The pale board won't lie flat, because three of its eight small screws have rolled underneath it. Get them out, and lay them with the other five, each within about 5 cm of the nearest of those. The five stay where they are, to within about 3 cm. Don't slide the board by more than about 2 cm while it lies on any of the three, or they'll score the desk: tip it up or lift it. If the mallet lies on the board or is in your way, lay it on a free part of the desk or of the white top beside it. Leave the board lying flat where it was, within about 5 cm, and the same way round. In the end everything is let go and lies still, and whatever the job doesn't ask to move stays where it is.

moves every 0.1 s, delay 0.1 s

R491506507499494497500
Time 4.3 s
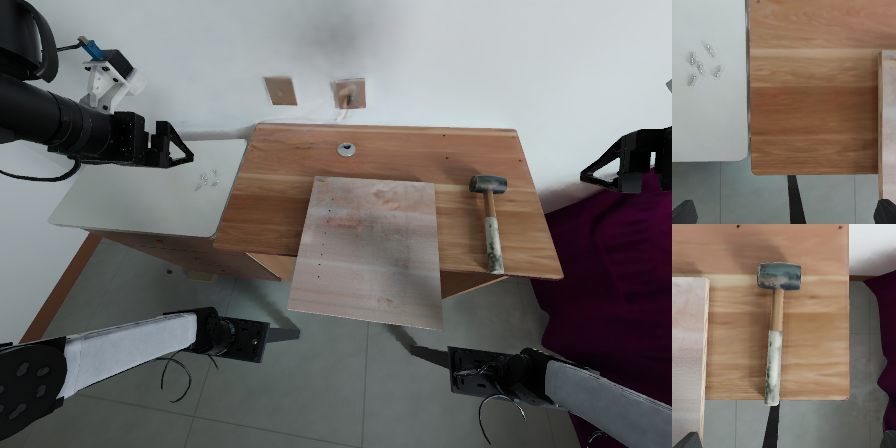C564 R595573300505589545600499491095 L420573322505589546599500489095

R482512514499488493500
R465523523499479487500
R454528530500473483500
R446529530503470479493
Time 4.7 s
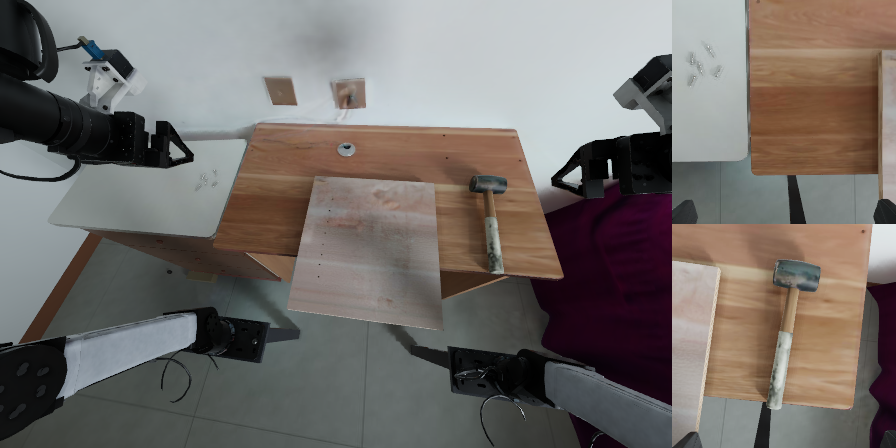C564 R584580305503591542599491511095 L420573322505589546599500489095

R443527529506469478493
R440527524508470477492
R437525519510470478500
R434525512513470478495
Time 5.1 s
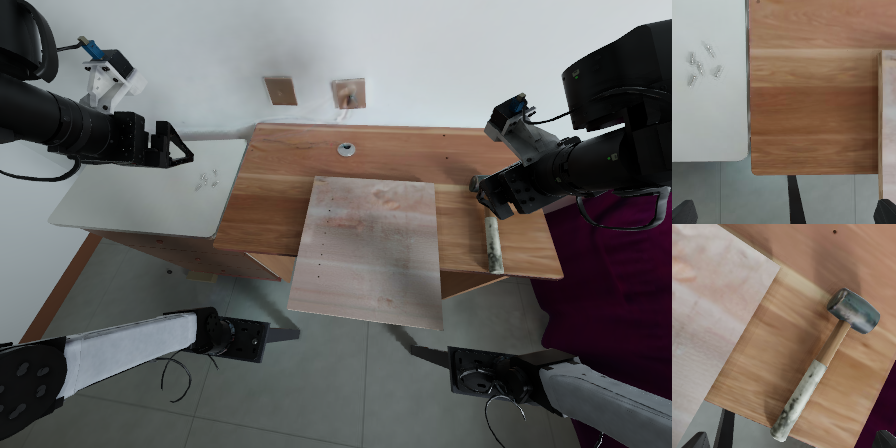C564 R562592309505589546584472546085 L420573322505589546599500489095

R433525506514470479500
R433525497516471480495
R433522492517471482500
R435521483519472484495
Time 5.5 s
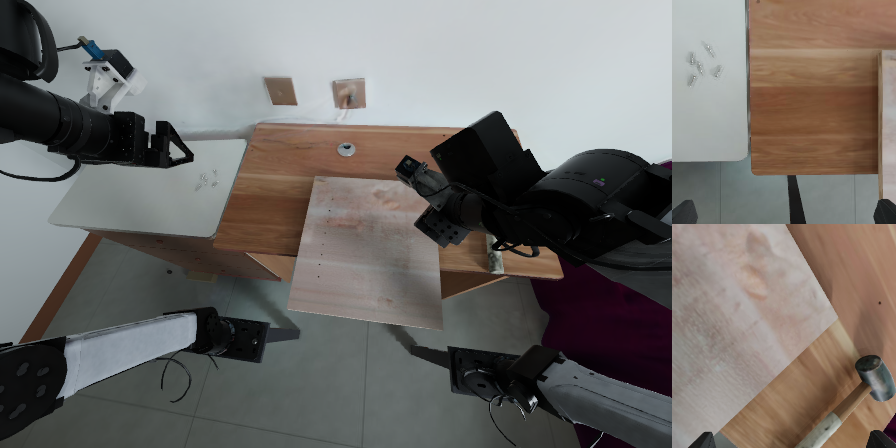C564 R539603305502583556554452569079 L420573322505589546599500489095

R436519477520472485500
R440519468521473487495
R442518463522473489500
R449518456523474491495
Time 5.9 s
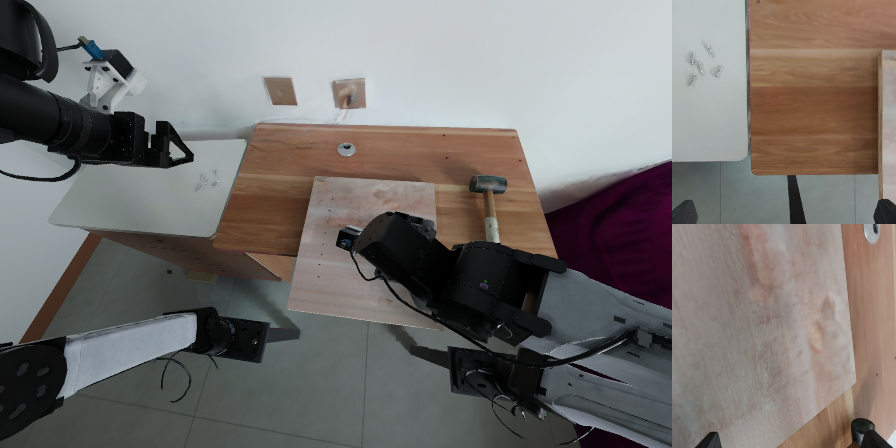C564 R518612291491574567520435574073 L420573322505589546599500489095

R452517452524474493500
R459516447525474495494
R463516443526474497500
R471519441527475500495
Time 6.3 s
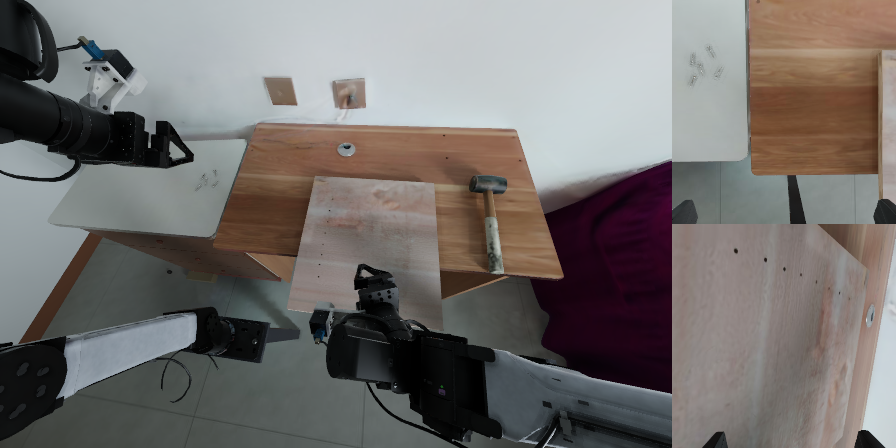C564 R505622271472561574488421560066 L420573322505589546599500489095

R476522440527476503500
R487532453527481508500
R493540466526486513500
R502532488521494516500
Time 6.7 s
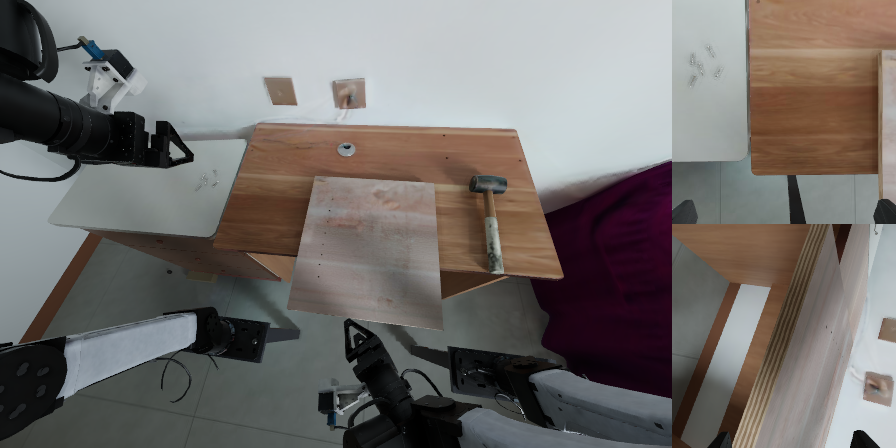C564 R502639252452545575468411532064 L420573322505589546599500489095

R503516502516500520500
R496494504509502522500
R492483503504503519500
R490477500501503516500
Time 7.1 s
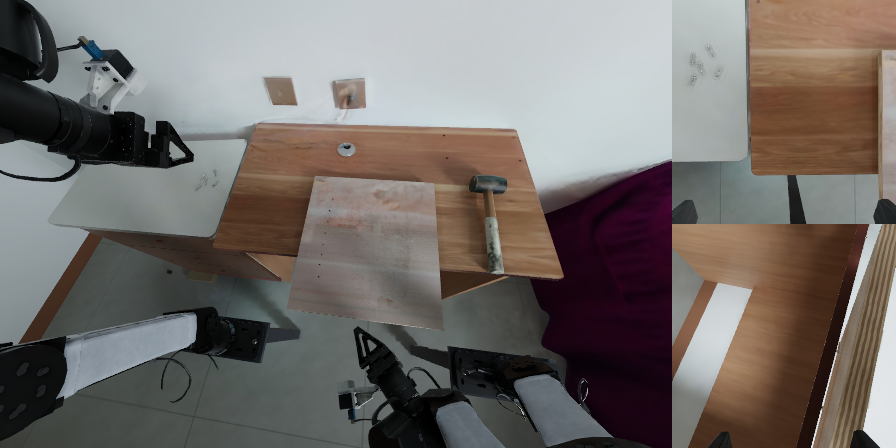C564 R505647253447531579475405520064 L420573322505589546599500489095

R494483500501503511500
R497488501502502506500
R498491501502502505500
R499493501502502503500
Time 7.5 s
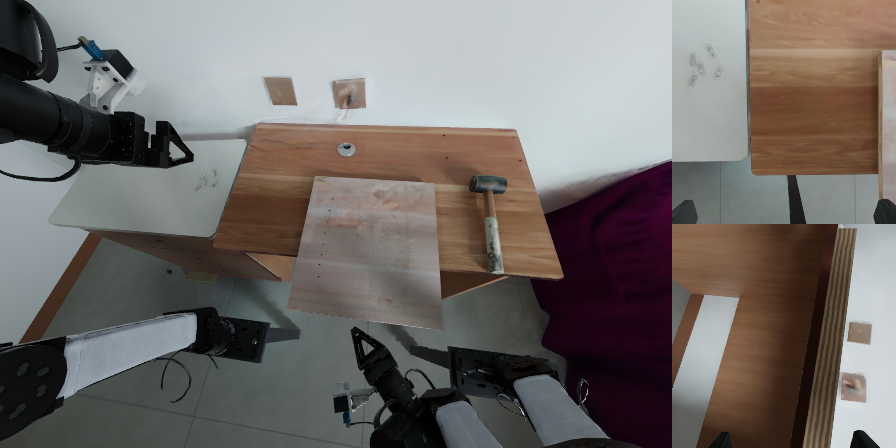C564 R503644253446526580483404520064 L420573322505589546599500489095

R500497500
hold
hold
hold
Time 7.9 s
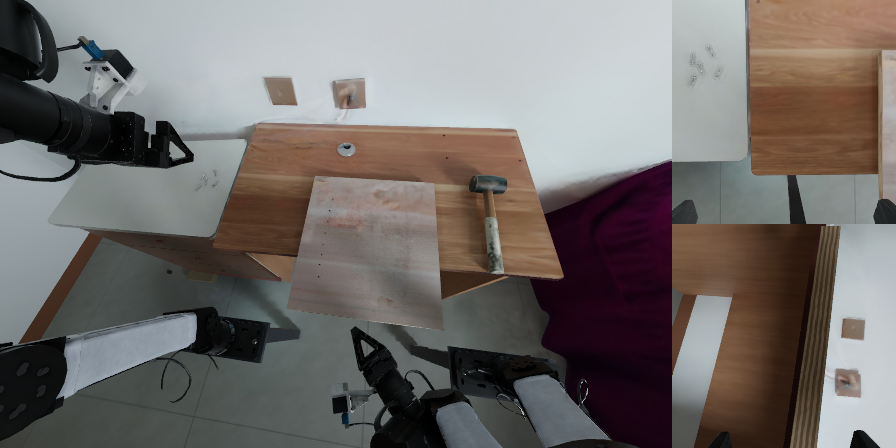C564 R503643253446524581485403519064 L420573322505589546599500489095

hold
R501502500
R501502500
R501502500
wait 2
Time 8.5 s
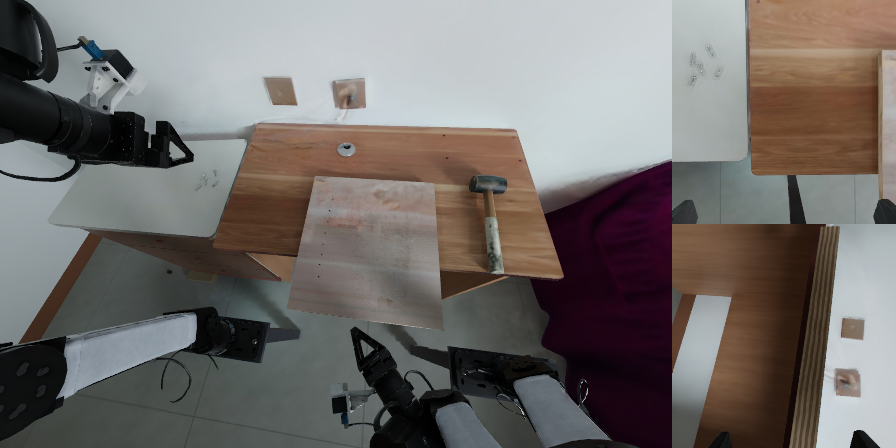C564 R503643253446524581485403519064 L420573322505589546599500489095

hold
hold
hold
R504501510499503500500
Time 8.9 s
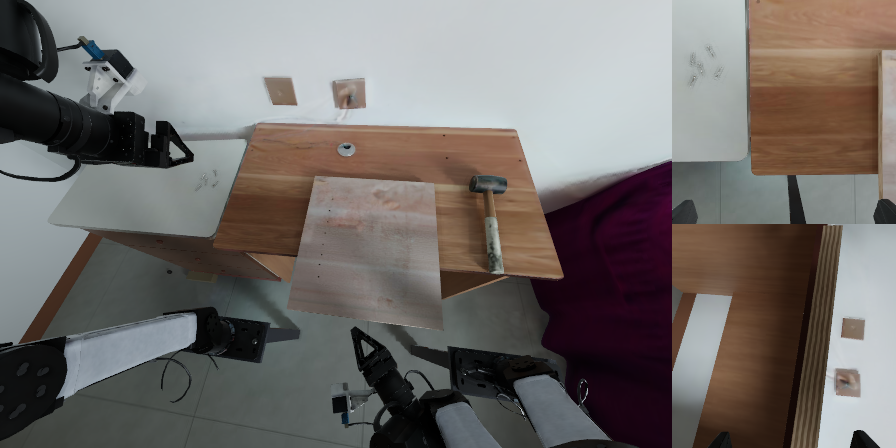C564 R503643253446524581485403519064 L420573322505589546599500489095

R507501520499507500500
R511501529499511500494
R514501533499512500494
R513501531499511500494
R512501529499511500500
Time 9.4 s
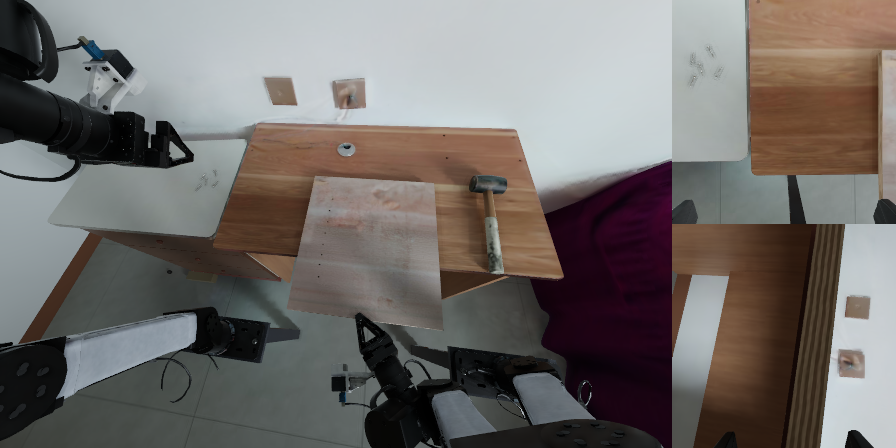C564 R507643262458525587487403521057 L420573322505589546599500489095

R508501518500507500480
R504501509500503500482
R501500502499500500472
R500500502499500500482
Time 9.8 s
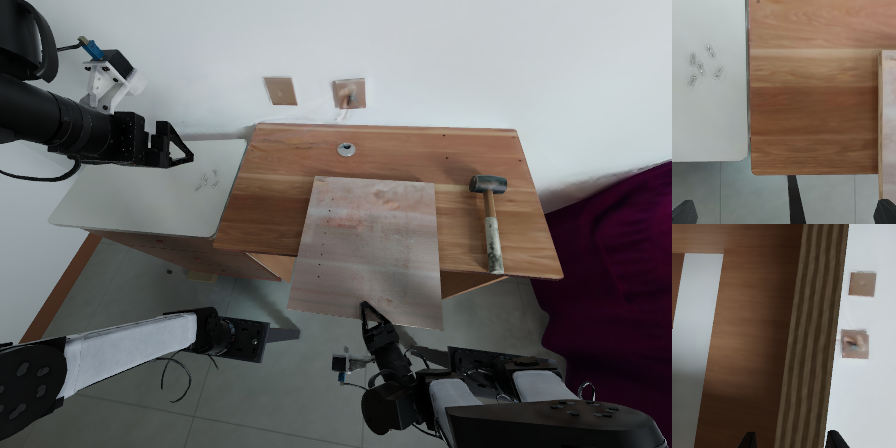C564 R509643267463525590489403522029 L420573322505589546599500489095

R501493501499499500488
R504491501498498496492
R505480502497498496490
R505473503496497495491
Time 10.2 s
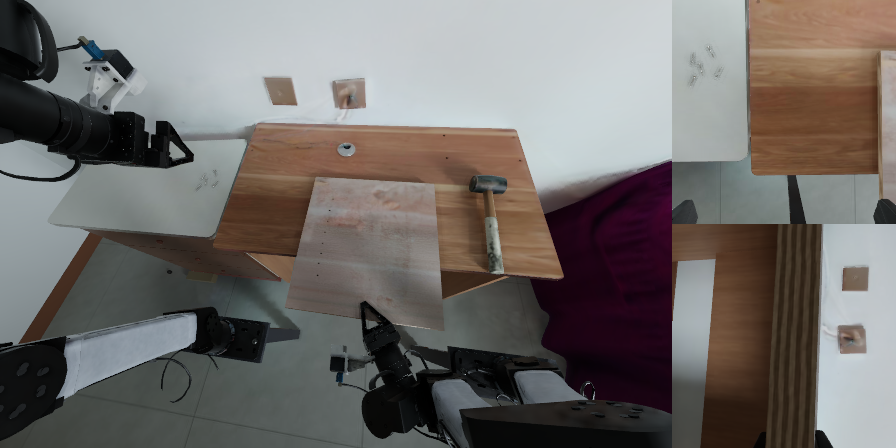C564 R508638267463523590498403524023 L420573322505589546599500489095

R505463506496497495488
R504460509496496495490
R504457521495496496489
R502455531494496498490
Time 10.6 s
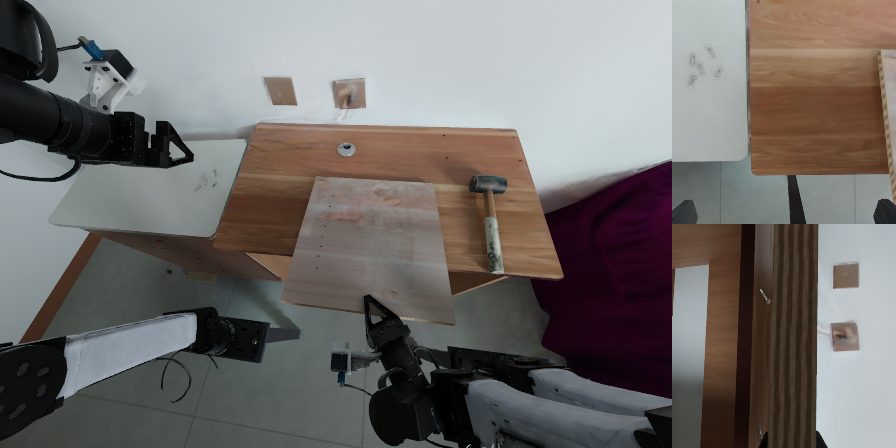C564 R510624270462526589500404528018 L420573322505589546599500489095

R501454542491497499491
R500455546488497499492
R501452548486497499492
R502450548485497500490
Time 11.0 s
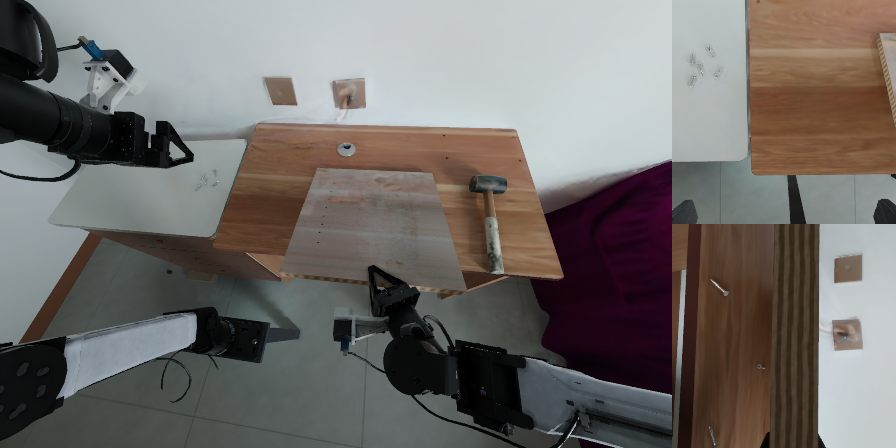C564 R512611285462537585502408540018 L420573322505589546599500489095

R502449541484496501490
R503448534483496501490
R503448528482496502490
R502448527482496502490
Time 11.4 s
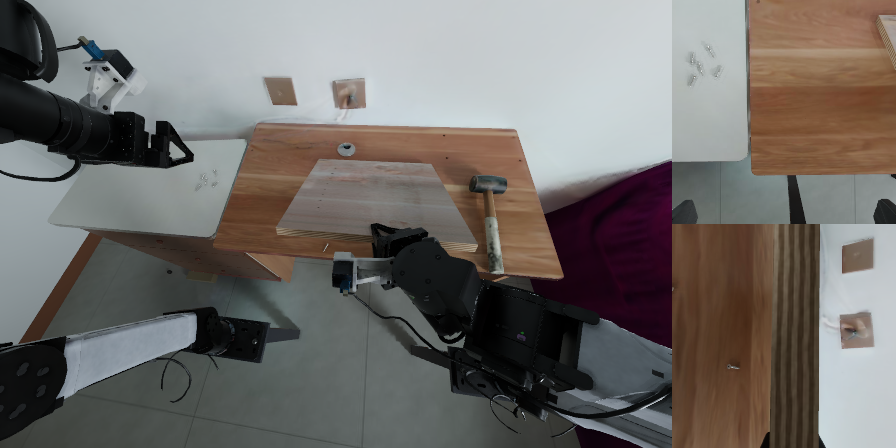C564 R513594300462553576504419559017 L420573322505589546599500489095

R502451529483497503490
R502454529483497503490
R503458529484497503490
R503460529485497503490
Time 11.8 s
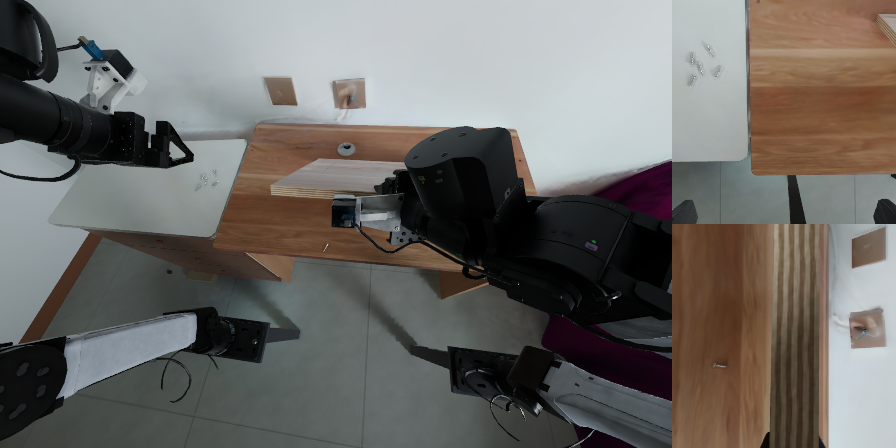C564 R514581311462566565507432573017 L420573322505589546599500489095

R503466529486497503490
R503469528487497503490
R504474527488497504490
R504477526488497504490
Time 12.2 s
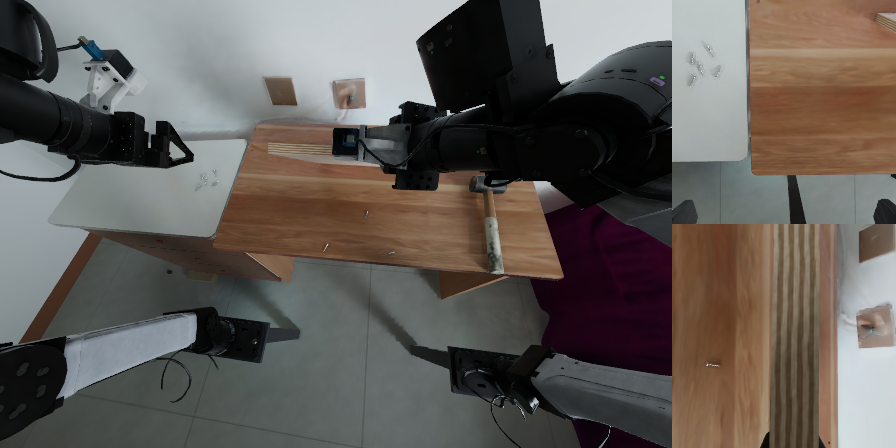C564 R515573320461573555508443582017 L420573322505589546599500489095

R503480525490497504490
R504483525491498503490
R503486521494498503490
R502488519496499503490
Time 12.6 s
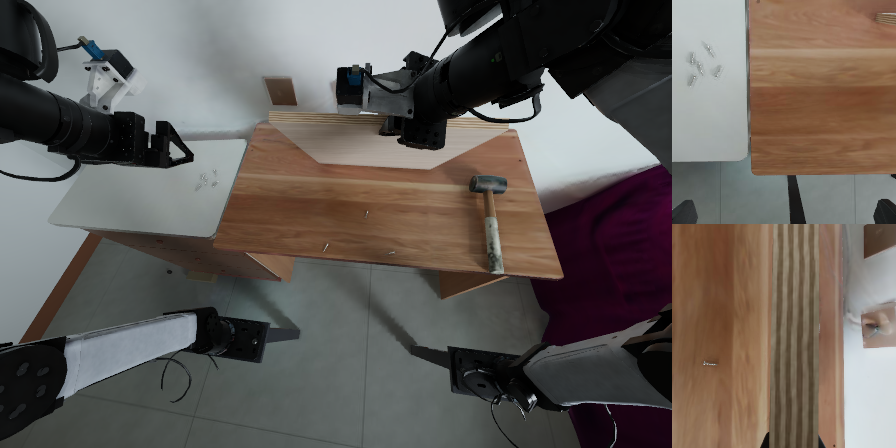C564 R516568328459578547509452587017 L420573322505589546599500489095

R501492513498499503490
R500494509500499503490
R500496506501499503490
R500496505501499503490
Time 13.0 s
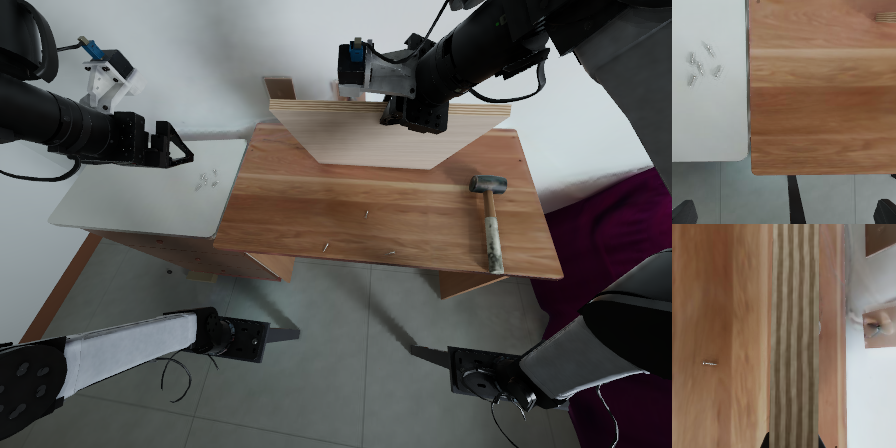C564 R516567330459579545509454589017 L420573322505589546599500489095

R499496505501499503490
R499496505501499503490
R499496505501499503490
R499496505
R499497504
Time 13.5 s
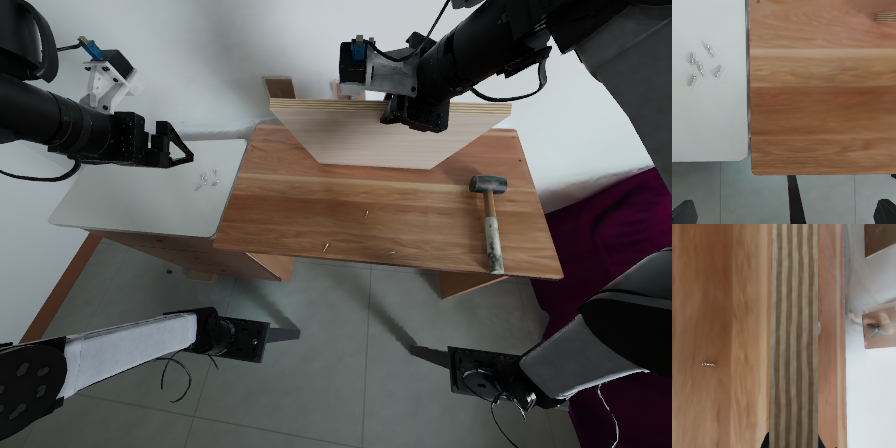C564 R517566331458579545509455589017 L420573322505589546599500489095

R498498503
R498498501
R498498501
R498499501
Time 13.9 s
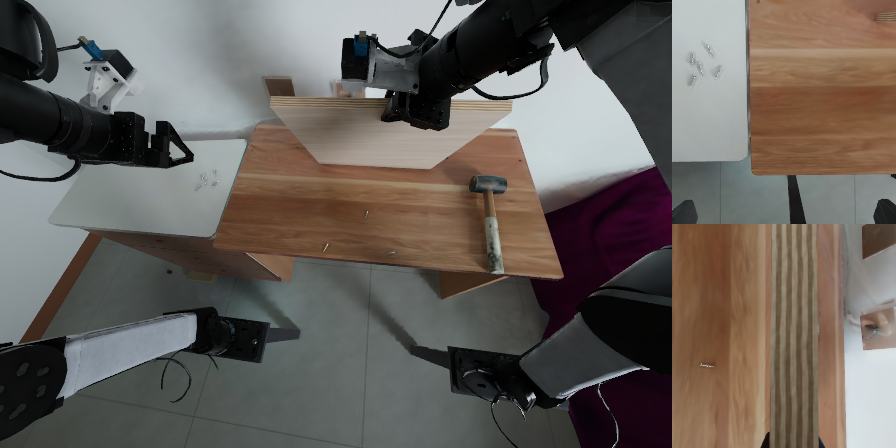C564 R517566331457578545510454589017 L420573322505589546599500489093

R498499501
R498499501
R498499501
R498499501
R498499501
R498499501
R498499500
R498499500 L509509497499501500492
R498499501 L517517494498503501492
R498499500 L532530488496505501480
R498499500 L541533485497506502484
R498499500 L547539483498506502477
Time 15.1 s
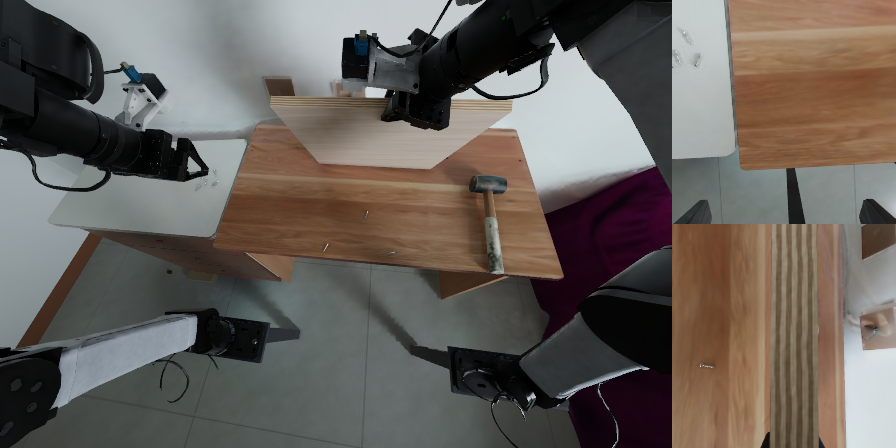C564 R517566331457578545510454588017 L430584318507592538598500481072

R498499500 L549542485498504502485
R498499501 L549545486498503502480
L551545488499502501487
L551546489499502501485
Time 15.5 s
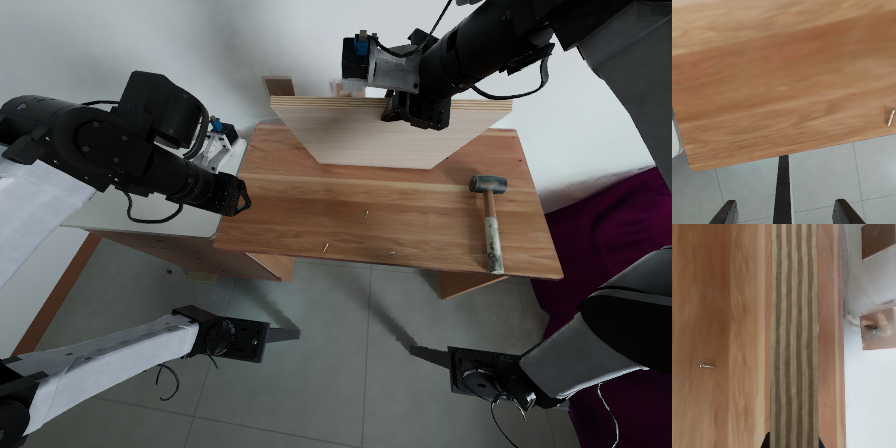C564 R517566331457578545510454588017 L448601310508595529595502468045

L553546490499502500492
L554548491498502500494
L555551491497502501500
L555549491497502500500
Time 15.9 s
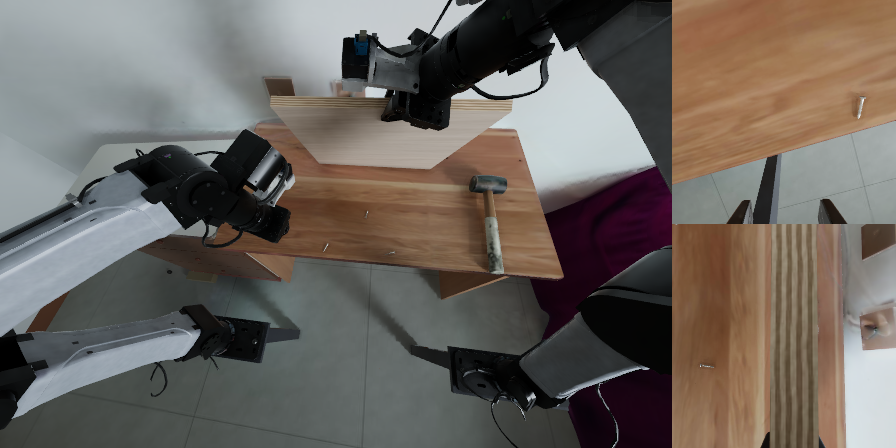C564 R517566331457578545510454588017 L465618303508597522591502459035

L554548491497503500500
L545538493498502499500
L536529495499501499500
L521515498
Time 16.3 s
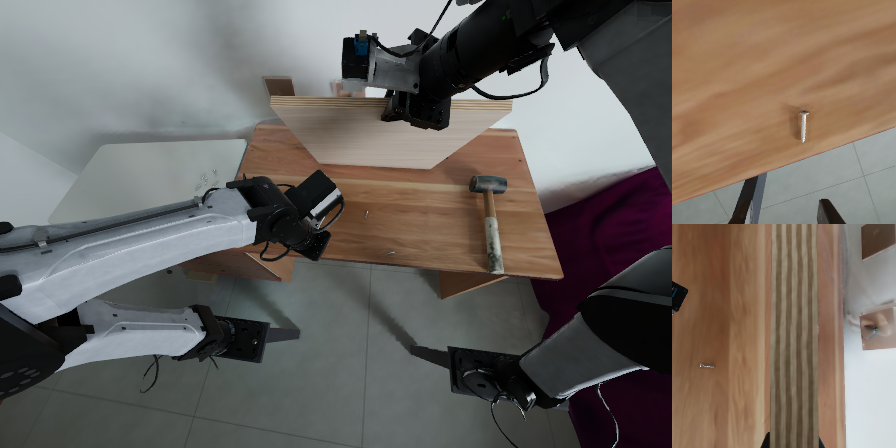C564 R517566331457578545510454588017 L480633300507598517588502453035

L510505500
L503500501
hold
hold
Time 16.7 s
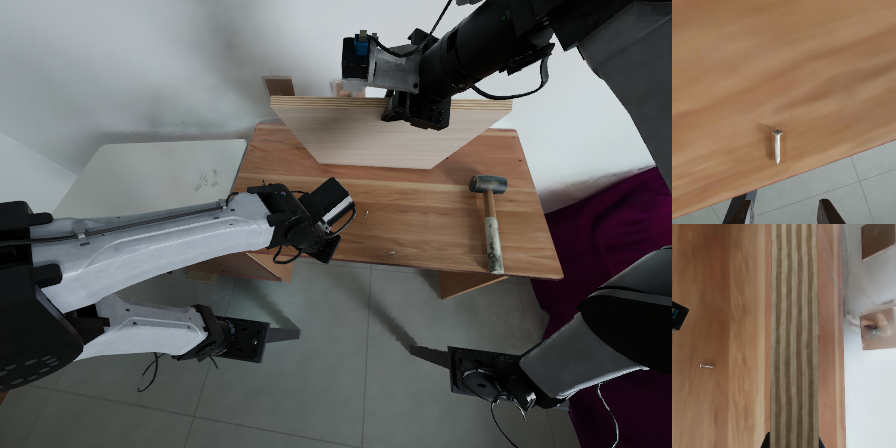C564 R517566331457578545510454588017 L483635300508598518588501453035

hold
hold
hold
hold
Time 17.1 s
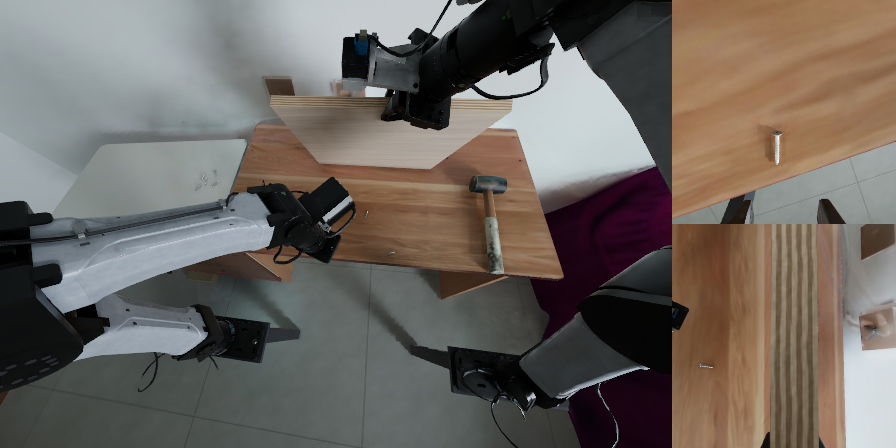C564 R517566332457578545510454588017 L483635300508598518589501454035

hold
L500510503
L500520507
L499527509500502500500
L499529510
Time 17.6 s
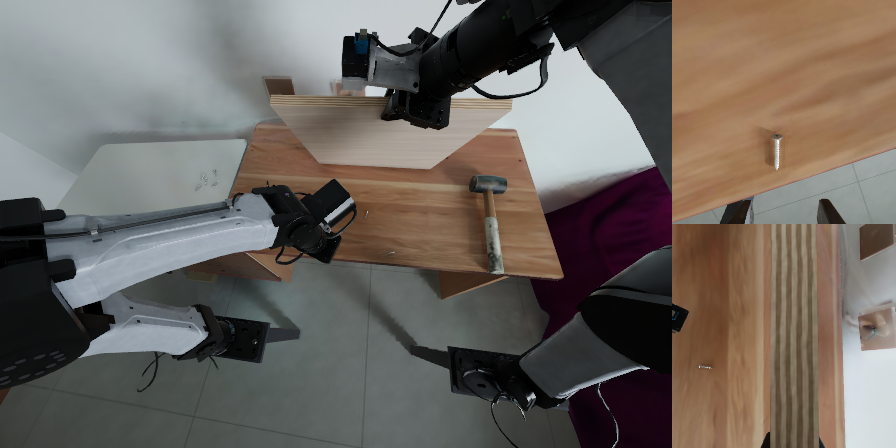C564 R517566332457578545510454588017 L483639300506598516589502454035

L501521509
L504515508501502498500
L504512506501502498500
L503512504
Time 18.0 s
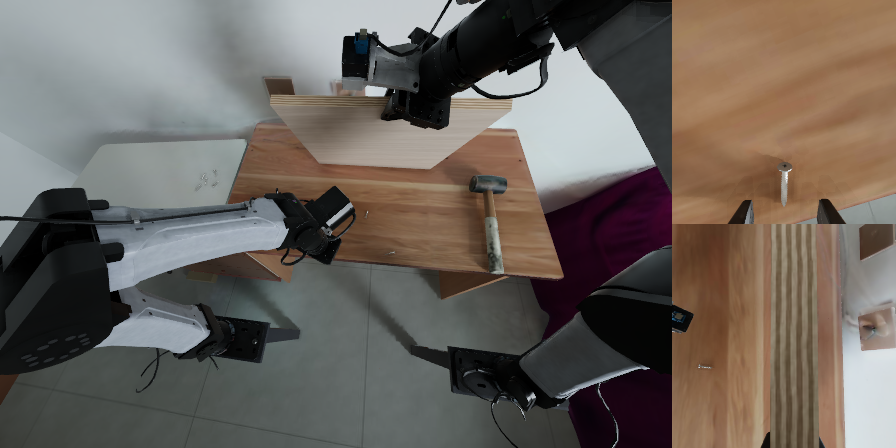C564 R517566332457578545510454588017 L483644302507598517589502454035

L501510503
L500506502
L500506502
L500506502
L500506502
L500506502
L500506502
L499506502
L500506502
L500506502
L500506502
L500506502
L500506502
L499504501
L499501500
L499501500500502499495
L499501500500502499495
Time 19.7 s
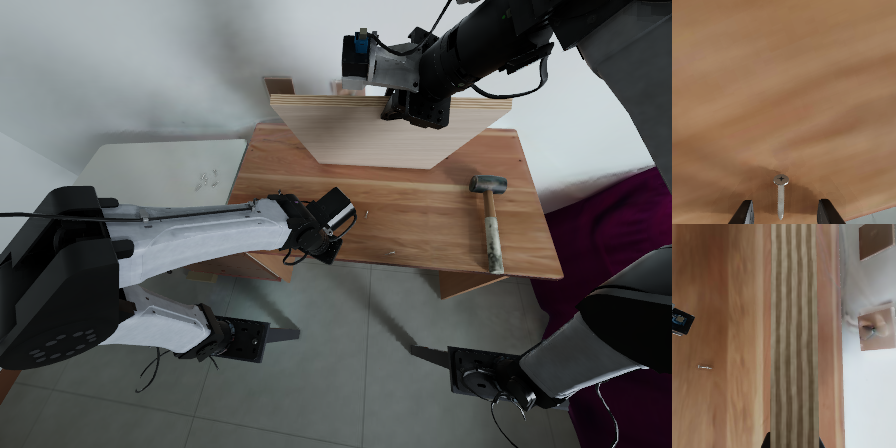C564 R517566332457578546510454588017 L483645302507598517589502454033

L499501500500502499495
L498501500500502499495
L498501500500502499495
L498501500500501499495
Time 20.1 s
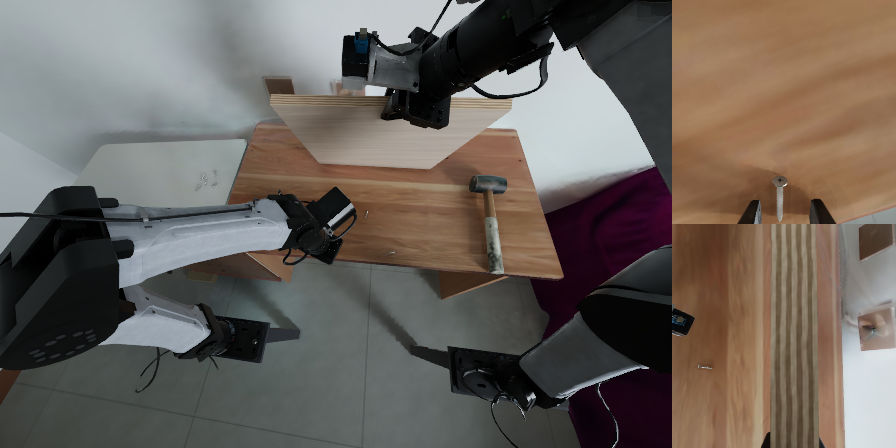C564 R517566332457578546510454588017 L483645303508598517588502453026

L499501499500501500495
L499501499499500500495
L500501499499500500495
L500501499499500500495
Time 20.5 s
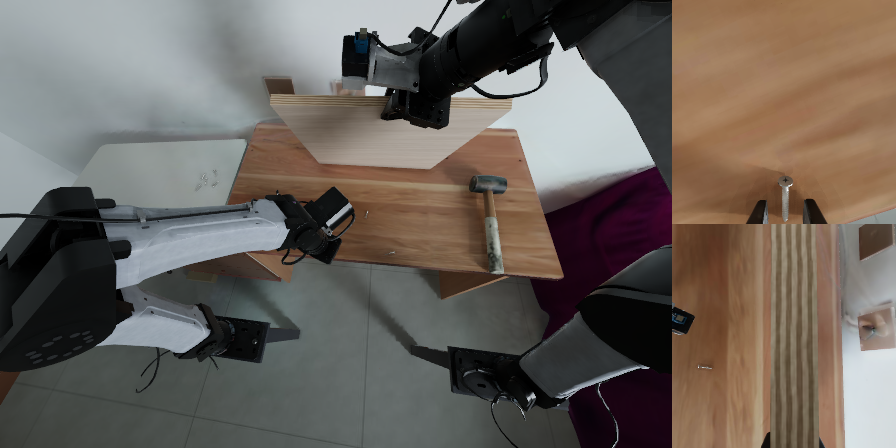C564 R517566332457578546510454588017 L482645303507598518588502453019

L500501499500500500495
L501501498500500500495
L501501498499500500495
L501501499499500500495
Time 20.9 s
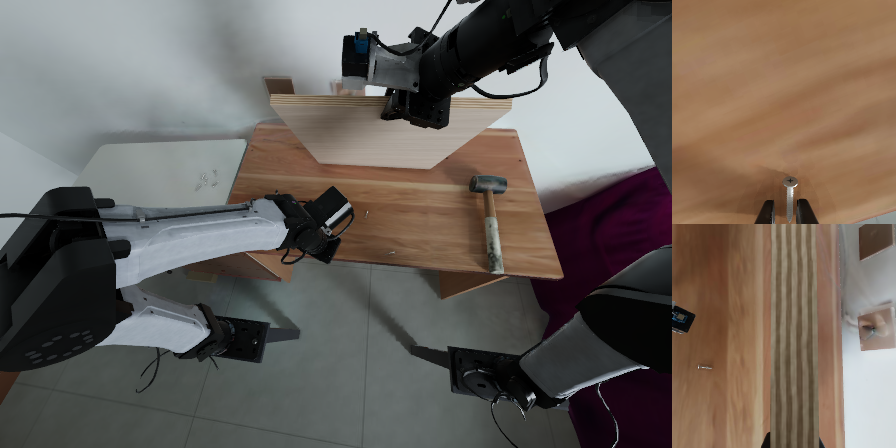C564 R517566332457578546510454588017 L482645303507598518588502453012

L501501499499500499495
L502501498499500499495
L503501498499500499495
L503501497
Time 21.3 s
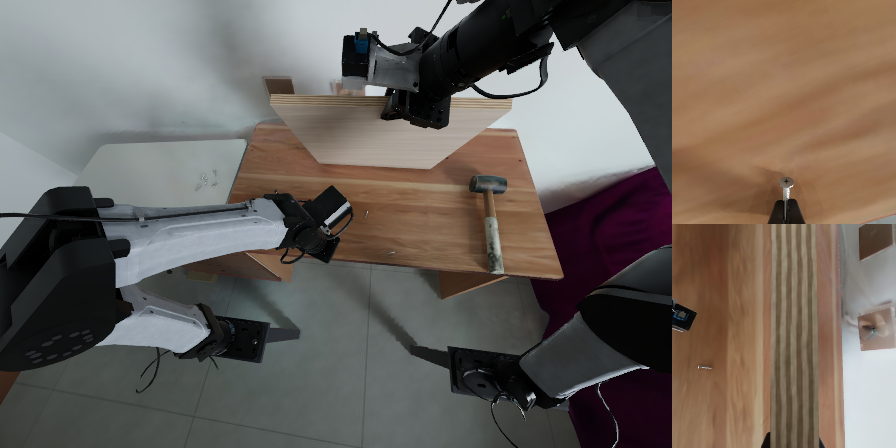C564 R517566332457578546510454588017 L481645304507598518589503454002

L503501498
L503501498
L503501498
L502489496499501499507
L501478494
L500469493
L499459497
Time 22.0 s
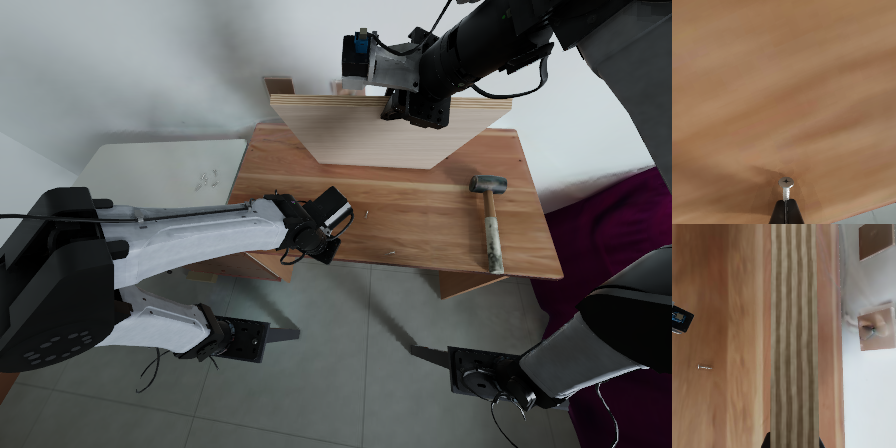C564 R517566332457578546510454588017 L482643300509599514587499452002

L499463504504498500500
L498473506504498500500
L495484505503498502500
L495487505503498502500
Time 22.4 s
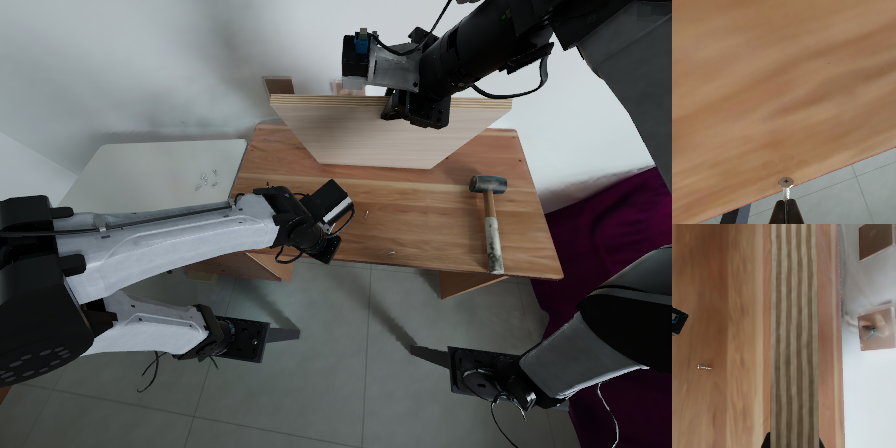C564 R517566332457578546510454588017 L483638300510599513587498451002

L497487507504498501500
L498486509505498500500
L499487509505498500500
L499489508505498500500
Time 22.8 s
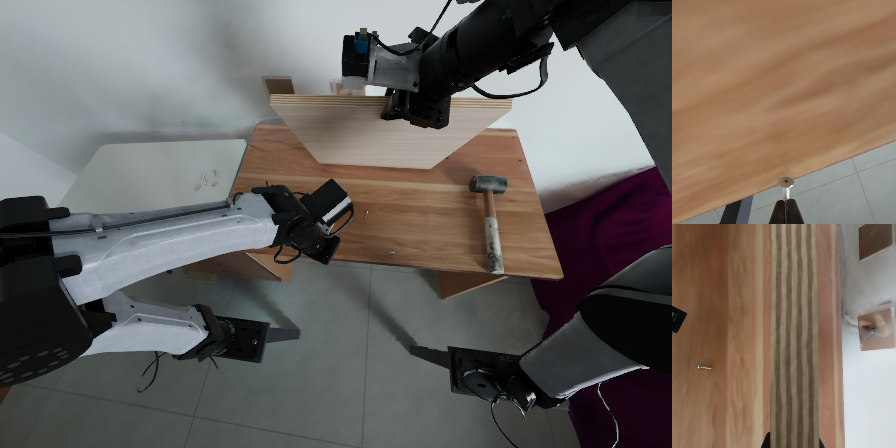C564 R517566332457578546510454588017 L483636300509599514587499452002

L498495506503498501500
L498499503
L498501501
hold
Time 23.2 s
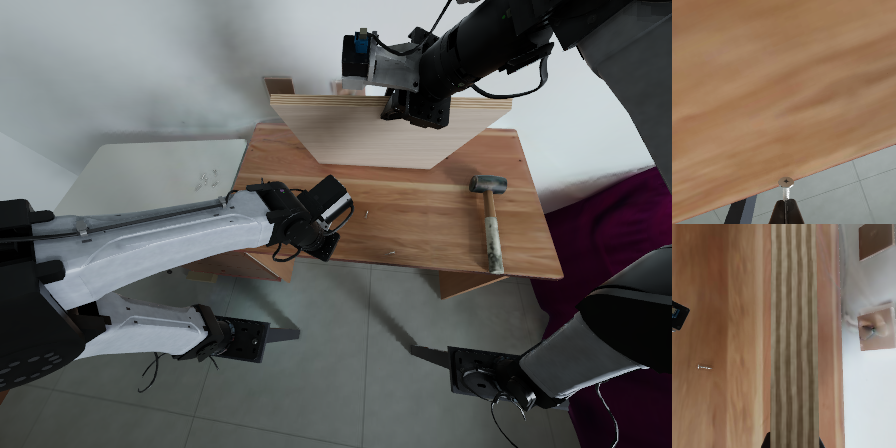C564 R517566332457578546510454588017 L482635301508598517588501453002

hold
hold
L487501509
L474501517
L452501530
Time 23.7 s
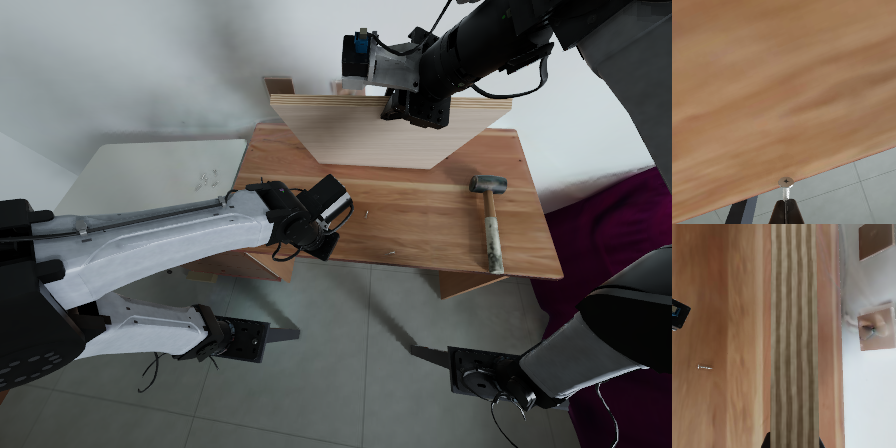C564 R517566332457578546510454588017 L480634304508598518589501455002

L436502535499503500500
L429504537498506500500
L430505537498509500500
L433506536498511499500
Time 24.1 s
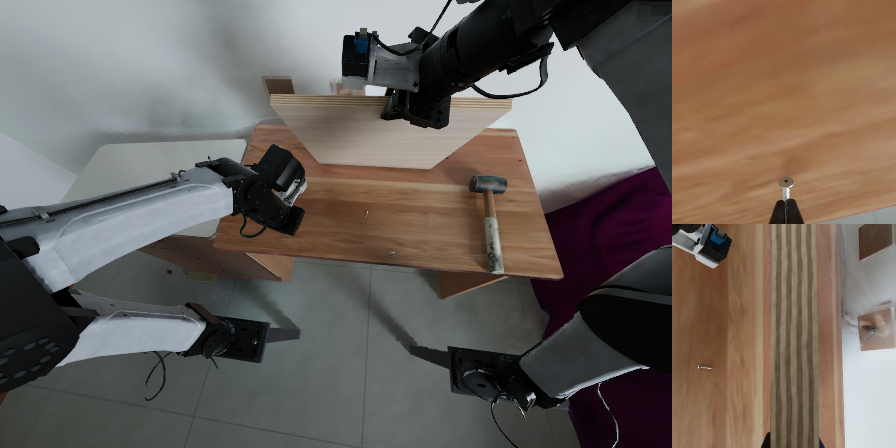C564 R517566332457578546510454588017 L455633319505598519593502463002

L435505537498513499500
L437505540498513498500
L438505543499513498500
L439505542499513498500
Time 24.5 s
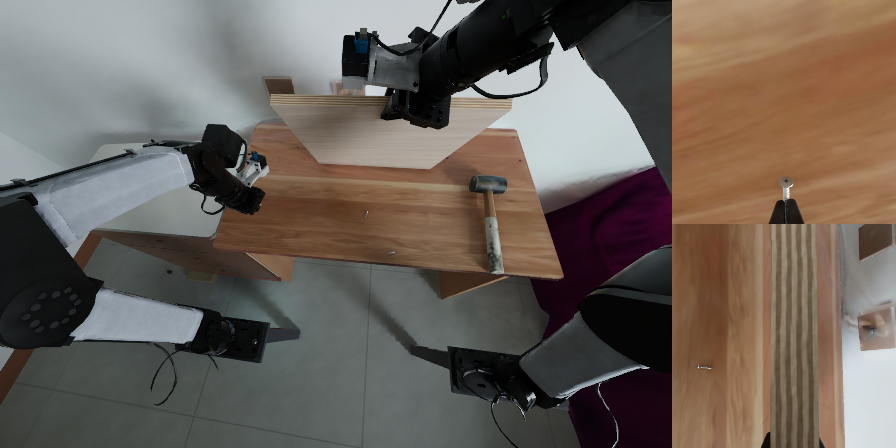C564 R517566332457578546510454588017 L430633333505598519593503462002

L439505541498512497500
L440506541498512497500
L440507540498511496500
L453515530497510496500
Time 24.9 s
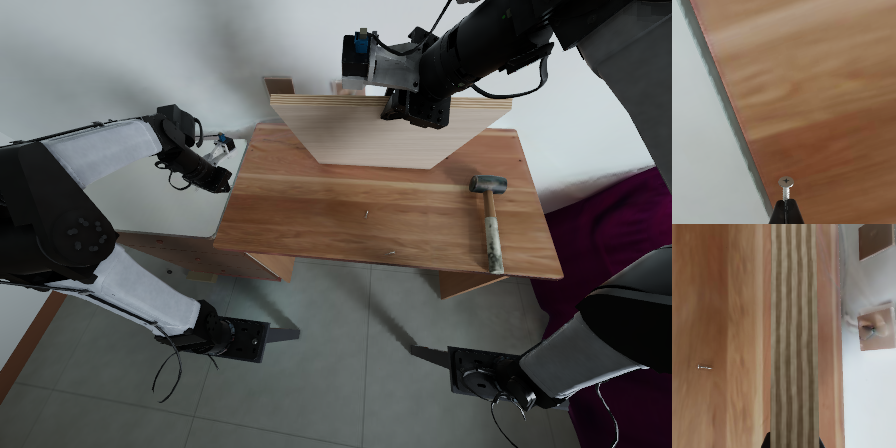C564 R517566332457578546510454588017 L406633349505598520592504460002

L466523522497509496500
L487532507496508495500
L502536501497508495500
L508531499498506495500
